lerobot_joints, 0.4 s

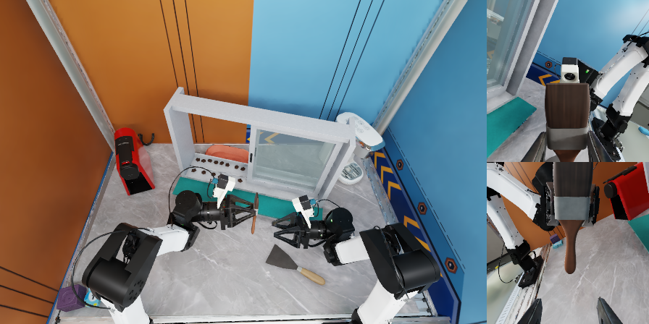R joints 12 103 27 80 -76 29, 267 -82 163, 3 100 0, 89 -3 -45, 48. L joints -25 103 44 70 64 -37, 303 -3 223, 1 -100 6, -88 2 47, 36. Camera -54 52 901, 62 -4 -78, -3 -100 3
{"right_j1.pos": 11.5, "right_j2.pos": 103.5, "right_j3.pos": 26.5, "right_j4.pos": 79.7, "right_j5.pos": -76.3, "right_j6.pos": 29.1, "right_grip.pos": 51, "left_j1.pos": -25.1, "left_j2.pos": 103.5, "left_j3.pos": 43.8, "left_j4.pos": 69.6, "left_j5.pos": 64.1, "left_j6.pos": -36.5, "left_grip.pos": 38}

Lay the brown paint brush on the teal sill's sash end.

{"right_j1.pos": 12.6, "right_j2.pos": 103.3, "right_j3.pos": 26.8, "right_j4.pos": 78.6, "right_j5.pos": -75.0, "right_j6.pos": 28.7, "right_grip.pos": 50, "left_j1.pos": -25.1, "left_j2.pos": 103.5, "left_j3.pos": 44.1, "left_j4.pos": 70.0, "left_j5.pos": 64.4, "left_j6.pos": -36.5, "left_grip.pos": 0}
